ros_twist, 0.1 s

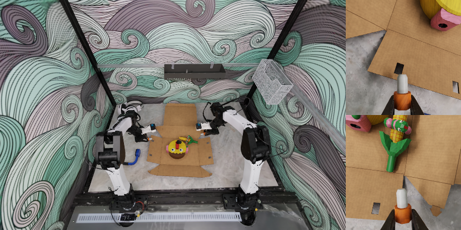R 388 -157 89, 3 34 -94, 99 10 7, 19. L 352 241 74, 2 -42 -91, -96 -27 11, 18. Camera -128 62 890, 65 0 -76, -1 -100 -1

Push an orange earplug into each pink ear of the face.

right_twist: {linear: {x: -0.114, y: 0.064, z: -0.024}, angular: {x: 0.08, y: 0.10, z: -0.15}}
right_gripper: {position: 0.000}
left_twist: {linear: {x: -0.068, y: -0.080, z: -0.035}, angular: {x: -0.07, y: -0.02, z: -0.34}}
left_gripper: {position: 0.000}
